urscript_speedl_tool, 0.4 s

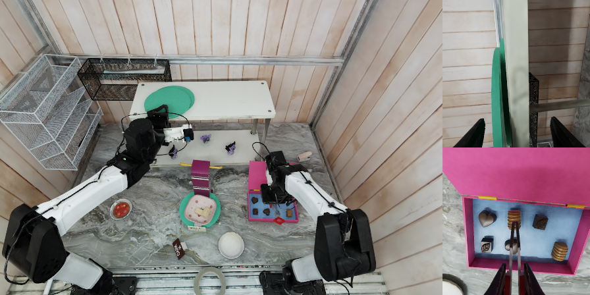R 199 796 393, 0 99 16, 100 0 5, 20. L -181 541 572, 16 11 98, -3 99 -11, 69. Camera 882, 1 78 63, 100 -1 0

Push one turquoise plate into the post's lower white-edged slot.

speedl(in_tool([0.000, 0.000, 0.000, 0.00, 0.00, 0.00]), a=5) # right
rq_move(219) # right
speedl(in_tool([-0.014, -0.019, 0.067, 0.00, 0.02, 0.00]), a=5) # left
rq_move(64) # left
